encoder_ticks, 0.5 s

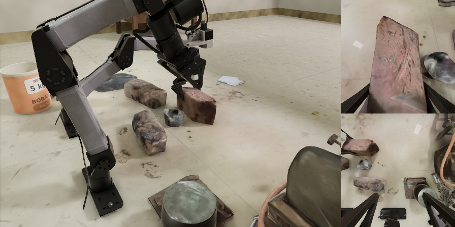R joints -13 76 99 -85 -5 -12, 270 -252 318, 47 0 -88, 1 -100 0, 92. L joints -5 147 140 -77 40 84, 499 57 89, 0 -64 -77, -100 1 -2, 82. Camera -92 -783 568, 44 75 -49, 86 -50 0
1906,2908,3171,1083,1991,1915,92,1990,3726,3646,1169,2504,3000,82

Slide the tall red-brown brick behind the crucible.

1906,2908,3171,1083,1991,1915,92,1992,3644,3537,1143,2540,3011,42
